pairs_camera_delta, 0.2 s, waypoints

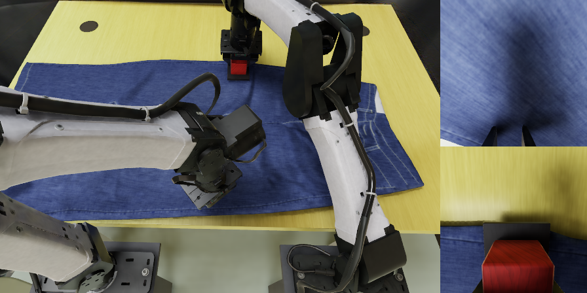R 51 -231 732, 0 26 97, 100 3 -1, 43. L -8 97 558, 10 45 89, 78 -60 21, 21. Camera 558, 0 -52 -86

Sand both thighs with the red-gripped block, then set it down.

R: position x=+9 y=+47 z=+4 rotation rx=-8.4 ry=+1.4 rz=-2.2 grip=-43 | L: position x=-6 y=+5 z=+4 rotation rx=-0.8 ry=-0.9 rz=+0.6 grip=-1
